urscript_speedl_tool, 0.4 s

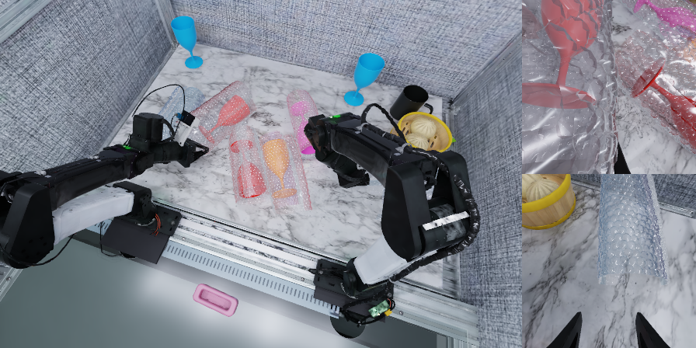R 283 607 292, 71 70 2, 4 -1 -100, 50. L -177 650 400, 70 59 41, 68 -35 -65, 1. Camera 710, 0 90 44, 100 0 0

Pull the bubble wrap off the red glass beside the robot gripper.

speedl(in_tool([0.000, 0.000, 0.000, 0.00, 0.00, 0.00]), a=5) # right
rq_move(116) # right
speedl(in_tool([0.071, 0.046, -0.057, 0.00, 0.00, 0.01]), a=5) # left
rq_move(255) # left
